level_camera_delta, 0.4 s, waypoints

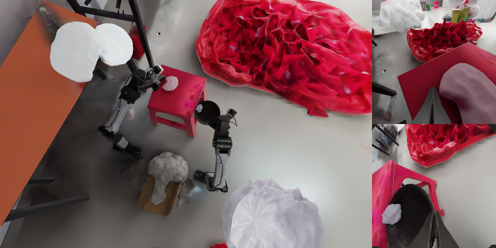R 183 1123 309, 4 71 71, 78 42 -46, 6. L -127 1101 548, 74 41 53, 59 -2 -81, 0. Camera 1514, 0 97 24, 100 0 0

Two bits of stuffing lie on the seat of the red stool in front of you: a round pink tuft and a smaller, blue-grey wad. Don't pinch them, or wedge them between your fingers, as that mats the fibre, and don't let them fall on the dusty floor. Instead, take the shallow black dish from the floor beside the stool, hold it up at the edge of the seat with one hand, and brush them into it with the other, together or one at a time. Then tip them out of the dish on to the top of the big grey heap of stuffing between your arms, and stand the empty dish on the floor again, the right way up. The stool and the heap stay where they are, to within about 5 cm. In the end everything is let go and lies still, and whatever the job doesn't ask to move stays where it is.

R500500500500500500494 L550498473503497498500
